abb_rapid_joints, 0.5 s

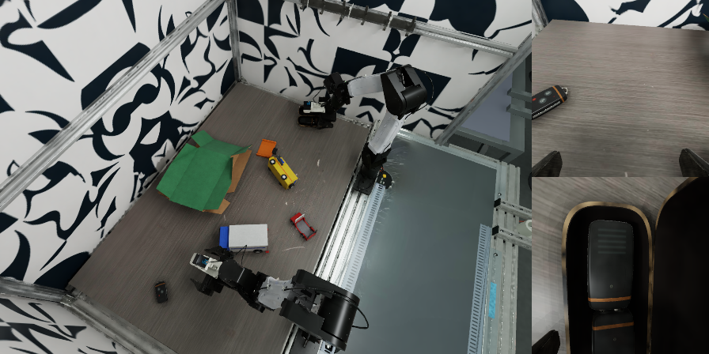R joints -36 91 46 -25 -8 -60, 278 -473 32, 37 -8 -93, 38 -90 23, 92. L joints -1 89 21 44 -3 -3, 385 313 77, 90 6 -42, 8 -100 3, 93. Camera 127 384 944, 22 -45 -87, -90 -44 0
T_ROB_R: MoveAbsJ [-36.0,91.0,46.1,-24.8,-8.5,-59.6], vmax, fine, tool0;
T_ROB_R: g_MoveTo 91.7;
T_ROB_L: MoveAbsJ [-0.6,89.4,21.4,43.7,-3.4,-3.2], vmax, fine, tool0;
T_ROB_L: g_MoveTo 92.5;

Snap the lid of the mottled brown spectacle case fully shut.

T_ROB_R: MoveAbsJ [-30.9,83.0,35.0,-10.3,0.5,-58.2], vmax, fine, tool0;
T_ROB_R: g_MoveTo 92.5;
T_ROB_L: g_MoveTo 92.6;
